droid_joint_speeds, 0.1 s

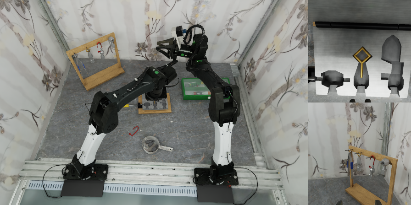R joints 14 127 108 33 -68 12, 508 -18 342, 13 99 9, 99 -13 0, 31. L joints -46 127 122 -73 -12 -52, 359 -6 128, 27 3 -96, 11 -99 0, 10. Camera -149 -6 903, 53 0 -85, 3 -100 1

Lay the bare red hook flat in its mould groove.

[0.00, 0.00, 0.00, 0.00, 0.00, 0.00, 0.68, 0.00, 0.00, 0.01, -0.01, 0.00, 0.00, 0.90]
